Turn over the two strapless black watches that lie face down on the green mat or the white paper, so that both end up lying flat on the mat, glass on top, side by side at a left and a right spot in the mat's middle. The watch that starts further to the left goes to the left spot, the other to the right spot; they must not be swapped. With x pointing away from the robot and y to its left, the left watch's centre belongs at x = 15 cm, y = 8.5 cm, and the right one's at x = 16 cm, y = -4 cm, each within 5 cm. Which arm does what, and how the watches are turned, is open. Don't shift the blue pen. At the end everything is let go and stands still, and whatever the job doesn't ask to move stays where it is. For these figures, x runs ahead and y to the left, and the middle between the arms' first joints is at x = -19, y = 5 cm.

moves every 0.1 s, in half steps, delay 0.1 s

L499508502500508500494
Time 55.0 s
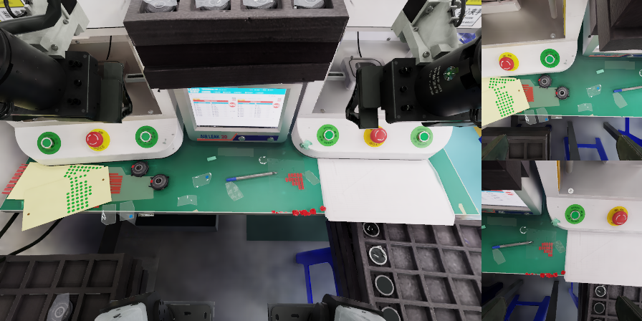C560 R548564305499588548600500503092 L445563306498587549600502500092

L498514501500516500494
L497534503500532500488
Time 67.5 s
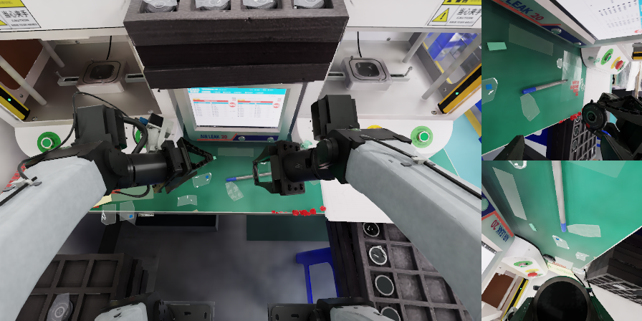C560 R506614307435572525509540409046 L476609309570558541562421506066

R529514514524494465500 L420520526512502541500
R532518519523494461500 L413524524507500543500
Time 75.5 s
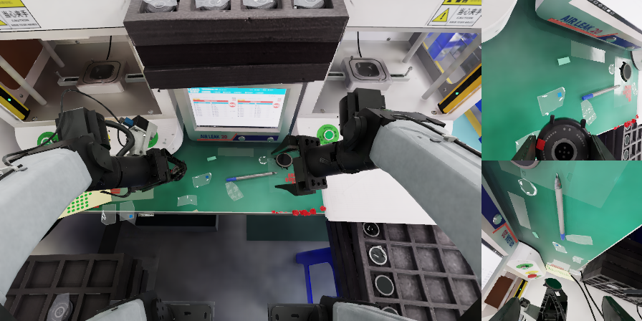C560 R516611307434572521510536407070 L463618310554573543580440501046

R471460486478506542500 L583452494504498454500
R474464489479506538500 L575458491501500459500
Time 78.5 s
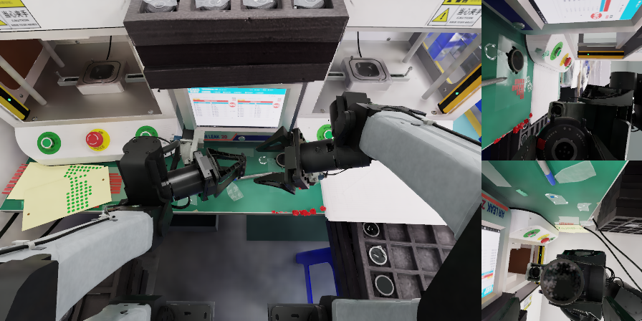C560 R505604306413548512493511401070 L499607308588519543519402504046

L499496502
L499496504
L499496504
L499496502
L499496502
R481512503 L499496502
R459522505 L499496502
R458522501
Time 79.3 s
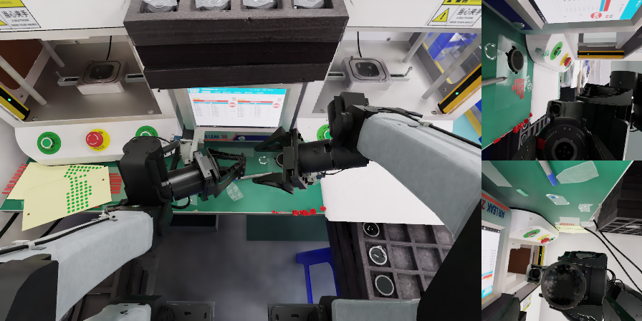C560 R503605307413547512493513401070 L499607308588519543519402504046

R469516498490504499500 L499496502
R487510503492506498500
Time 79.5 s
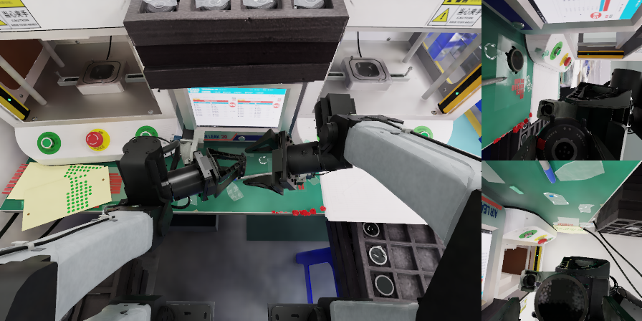C560 R499607306412547511495513401070 L499606308588519543519402504046

R495506505494504498500
R499502504499504498494
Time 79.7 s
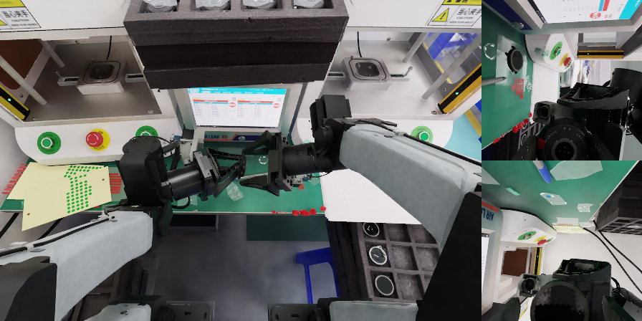C560 R498607306412547510494510401070 L499606308588519543519402504046

R501502504501502496494
R501502502501502496488
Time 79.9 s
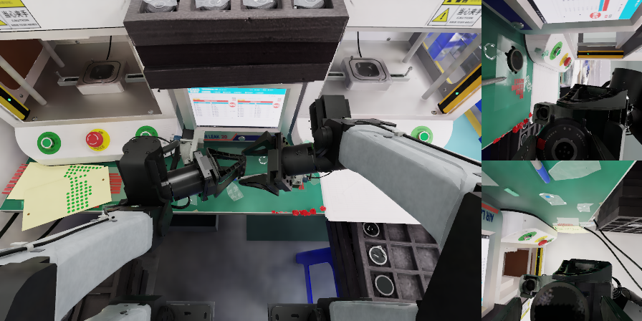C560 R498607306412547510493509401066 L499606308588519543519402504046

R503502503503500497488
R503502503503500497488
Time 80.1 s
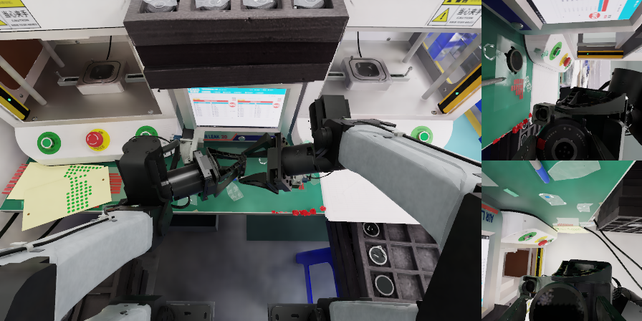C560 R498607306412547511493509401056 L499606308588519543519402504046

R503500503503500497488
R504502501510498494488 L495500503503498505521
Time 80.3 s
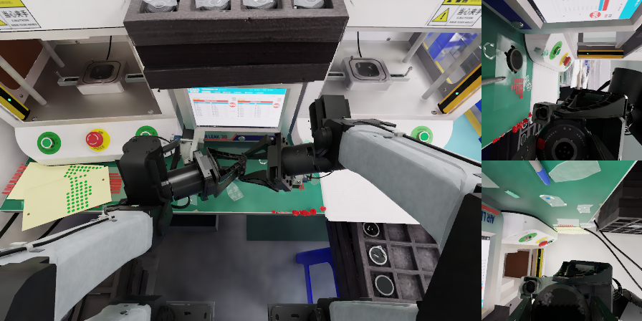C560 R498608307413547511492509401048 L499606308589519542519402504046

R504502499515494492488 L491498504504498509521
R509506496526490482488 L480498505505498520513
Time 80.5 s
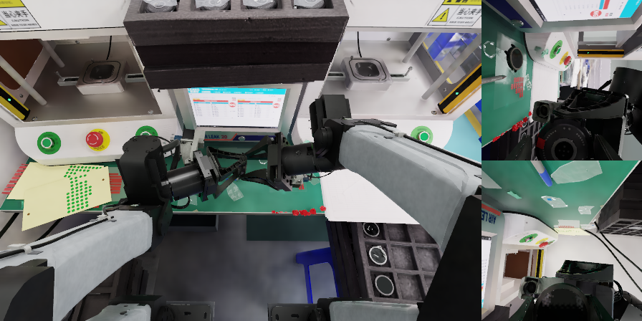C560 R498608307413548512493511401046 L499606307589520542520402505059

R512512495536486475494 L467496506507498529500
R516520494540482469494 L450490509515496535500
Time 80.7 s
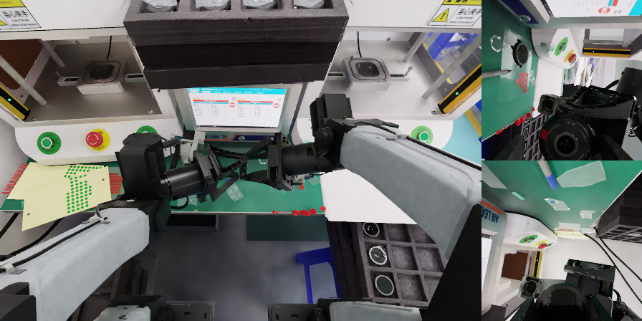C560 R499608307415551513495517402046 L498607306588526540524403511065

R521528493542482466494 L439484510524498540500
R518534501543482464504 L433488509526500542500
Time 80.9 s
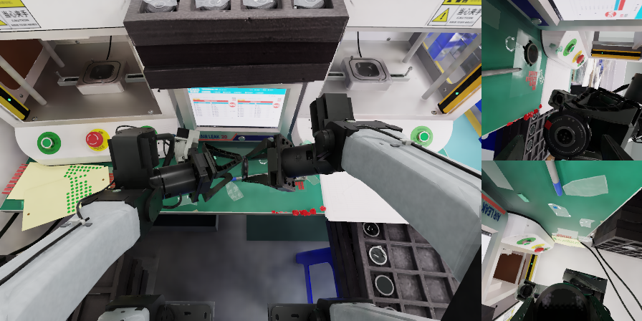C560 R500609306419556515501527404046 L494606306585533540531406513066

R515536504544482462500 L434490507525504544500
R509536513542482462500 L432492504523504544500
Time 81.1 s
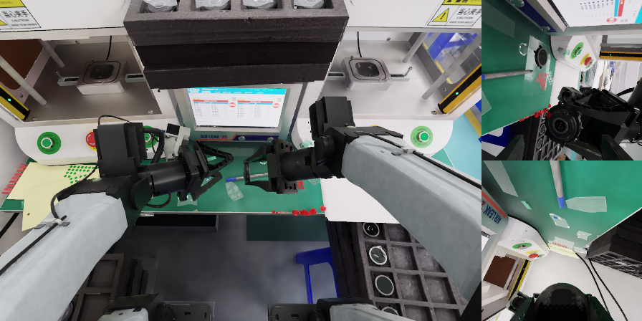C560 R501612305423561518508537407046 L489605305582541541539409512066

R505536518540484459500 L432494504523506546500
R502534521538486459500 L431496502521506545500
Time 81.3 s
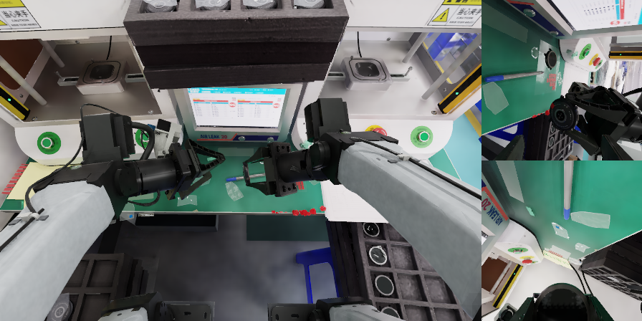C560 R501614306428566521516546412046 L484604305578548541548413510066

R500530523539488457500 L431498502519506545500
R499528525537490456500 L430502499515504545500
